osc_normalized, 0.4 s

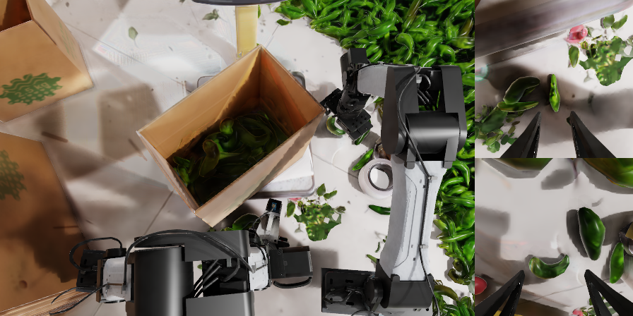R 424 -226 39, -1 -4 -100, -75 -66 3, 90. L 96 -37 66, 33 -11 -94, -20 -98 5, 44. Camera 52 -1 905, 28 6 -96, 7 -100 -4

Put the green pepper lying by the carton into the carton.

[0.001, -0.003, -0.083, -0.003, -0.009, 0.005, -0.89, 0.000, 0.002, 0.000, 0.000, 0.000, 0.000, 0.08]
